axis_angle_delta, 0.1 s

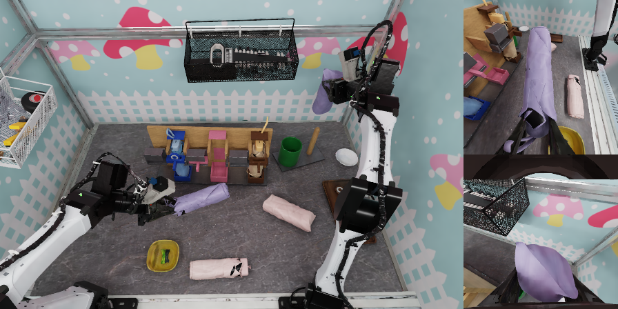R 571 -390 357, 89 30 -36, 34 -94 5, 56. L 237 98 187, 18 -81 -55, -97 -23 3, 29. Camera -116 -70 882, 61 0 -79, -1 -100 0

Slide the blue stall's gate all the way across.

right position: -0.4 -0.1 -2.6; rotation: 0.18 0.98 0.10 5.1; gripper: 1.7
left position: 0.5 0.0 1.0; rotation: -0.05 -0.98 0.20 2.5; gripper: 0.0
